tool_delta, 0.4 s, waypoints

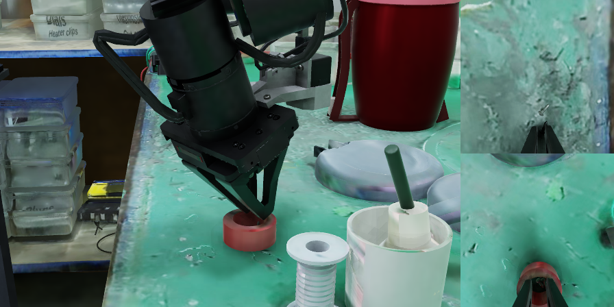R 20 220 471, 29 92 26, 65 1 -76, 16. L -53 241 763, 0 95 -31, -100 -1 -2, 9. Camera 256, 0 35 94, 100 1 0

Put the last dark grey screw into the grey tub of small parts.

R500500500500500500499 L499502500499499500491
